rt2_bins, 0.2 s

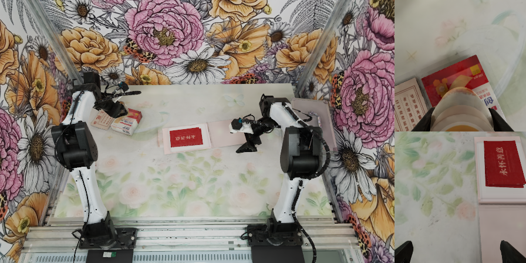R 347 -188 119, -10 71 -70, 99 12 -3, 95. L 529 315 110, 37 -34 -87, -69 -72 -1, 51. Camera -150 -13 966, 54 -1 -84, -2 -100 0

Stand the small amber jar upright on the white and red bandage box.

0 128 129 128 128 128 129 0 128 127 123 128 128 128 126
